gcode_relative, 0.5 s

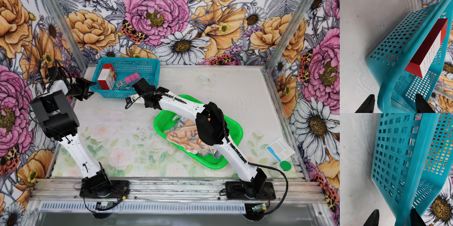R 452 141 96, 73 14 -67, 65 16 74, 38. L 472 432 114, 63 -41 -66, 56 -35 75, 49. Camera -183 27 888, 55 1 -84, 1 -100 0

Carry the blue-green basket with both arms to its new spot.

T1 G91 G1 X0.1 Y0.3 Z-0.1 A0.1 B0.1 C0.0 S21.0
T2 G91 G1 X-0.5 Y-0.4 Z-0.5 A0.0 B0.0 C-0.1 S48.2
